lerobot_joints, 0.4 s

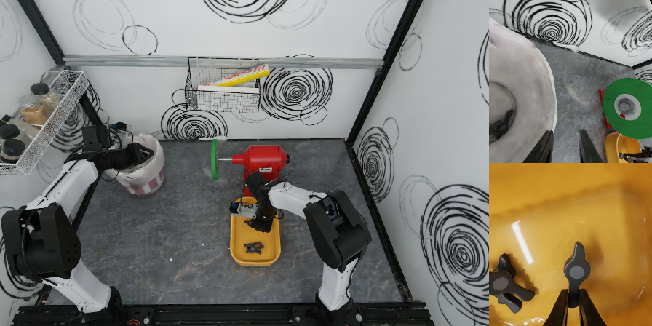R joints 30 105 65 -43 -5 -44, 289 -118 39, 6 13 -99, 96 -27 2, 13. L joints 7 97 78 -25 33 -14, 465 265 224, 66 -48 -58, -11 -82 56, 26. Camera -133 -55 883, 64 -1 -76, -1 -100 1
{"right_j1.pos": 29.6, "right_j2.pos": 104.6, "right_j3.pos": 64.8, "right_j4.pos": -43.2, "right_j5.pos": -5.5, "right_j6.pos": -43.9, "right_grip.pos": 14, "left_j1.pos": 6.7, "left_j2.pos": 97.3, "left_j3.pos": 78.3, "left_j4.pos": -24.9, "left_j5.pos": 33.0, "left_j6.pos": -14.4, "left_grip.pos": 29}

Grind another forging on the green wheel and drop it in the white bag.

{"right_j1.pos": 31.5, "right_j2.pos": 100.3, "right_j3.pos": 72.4, "right_j4.pos": -46.4, "right_j5.pos": -5.8, "right_j6.pos": -46.2, "right_grip.pos": 0, "left_j1.pos": 4.4, "left_j2.pos": 94.9, "left_j3.pos": 73.1, "left_j4.pos": -25.0, "left_j5.pos": 43.6, "left_j6.pos": -12.0, "left_grip.pos": 29}
